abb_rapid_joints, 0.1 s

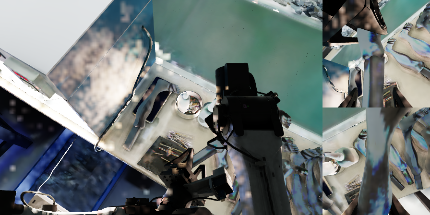R joints 29 116 111 -74 12 54, 395 -48 175, 27 -9 -96, -43 -90 -4, 39. L joints -59 89 42 6 -54 8, 304 -5 149, 93 4 -37, -22 -75 -63, 55. Camera 150 0 756, 35 20 -91, 50 -87 0
T_ROB_R: MoveAbsJ [29.4,116.2,111.3,-73.6,12.3,53.7], vmax, fine, tool0;
T_ROB_R: g_MoveTo 38.8;
T_ROB_L: MoveAbsJ [-58.5,88.7,42.0,6.2,-54.4,7.7], vmax, fine, tool0;
T_ROB_L: g_MoveTo 54.8;

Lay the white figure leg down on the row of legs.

T_ROB_R: MoveAbsJ [29.5,116.0,111.0,-73.4,12.6,53.8], vmax, fine, tool0;
T_ROB_R: g_MoveTo 0.0;
T_ROB_L: MoveAbsJ [-58.4,88.5,42.3,4.8,-54.7,6.7], vmax, fine, tool0;
T_ROB_L: g_MoveTo 56.1;
